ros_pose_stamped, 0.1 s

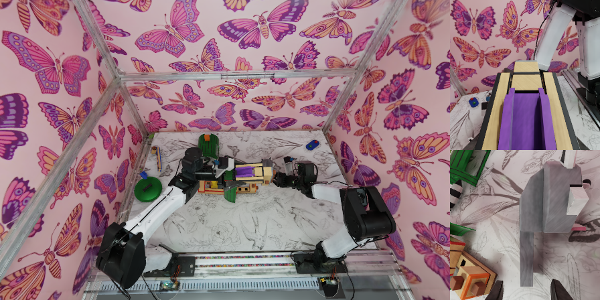R 369 -173 59, 53 61 -58, 31 -78 -54, 40. L 245 10 309, -3 -100 -5, -97 4 -22, 66. Camera -105 73 888, 62 0 -78, -2 -100 -1
right_pose: {position: {x: 0.3689, y: -0.1727, z: 0.0589}, orientation: {x: -0.887, y: -0.056, z: -0.322, w: 0.326}}
right_gripper: {position: 0.0404}
left_pose: {position: {x: 0.2448, y: 0.0096, z: 0.3085}, orientation: {x: 0.444, y: -0.574, z: 0.531, w: 0.438}}
left_gripper: {position: 0.0664}

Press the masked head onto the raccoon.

right_pose: {position: {x: 0.3778, y: -0.1647, z: 0.0533}, orientation: {x: -0.887, y: -0.058, z: -0.320, w: 0.328}}
right_gripper: {position: 0.0403}
left_pose: {position: {x: 0.2447, y: 0.0096, z: 0.3084}, orientation: {x: 0.444, y: -0.574, z: 0.531, w: 0.438}}
left_gripper: {position: 0.0253}
